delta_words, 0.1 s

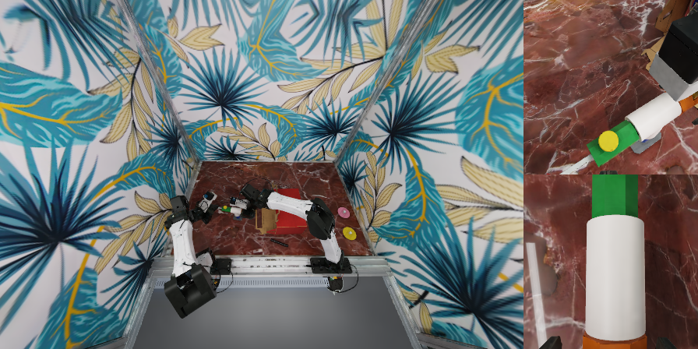R -91 789 359, -50 86 8, 16 1 99, 56. L -225 704 345, 54 57 62, 75 0 -66, 0. Camera 890, 1 78 63, 100 -2 0

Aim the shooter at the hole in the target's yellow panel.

R right 1 down 5 away 4 tipaway 0 close 1 L right 0
